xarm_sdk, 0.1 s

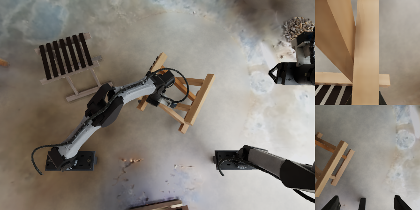R 276 -423 616, 50 1 -87, 0 -100 -1, 65. L 311 -8 222, -2 -4 -100, -88 48 -1, 23. Camera 0 -2 1138, 30 -1 -95, 0 -100 1
right.set_servo_cartesian([275.9, -423.0, 615.8, -179.3, -29.9, -0.5])
right.set_gripper_position(597)
left.set_servo_cartesian([311.1, -7.9, 222.0, -179.7, -2.4, -118.5])
left.set_gripper_position(207)

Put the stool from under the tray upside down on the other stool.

right.set_gripper_position(599)
left.set_servo_cartesian([311.3, -8.1, 217.8, -179.6, -2.5, -118.5])
left.set_gripper_position(0)
